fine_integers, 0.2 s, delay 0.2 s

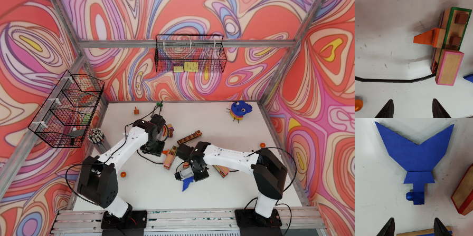R 185 -41 63, 3 -8 -100, 95 30 1, 46. L 273 173 129, 8 -4 -100, -28 -96 2, 46. Camera -116 69 891, 63 -1 -78, -1 -100 0
18528,-4107,6324,18183,24731,-676,4606,27263,17306,12936,30752,-4380,1377,4555

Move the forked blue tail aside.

18485,-4138,5768,17940,24846,-757,4648,27558,17388,13327,30724,-4396,1502,4578
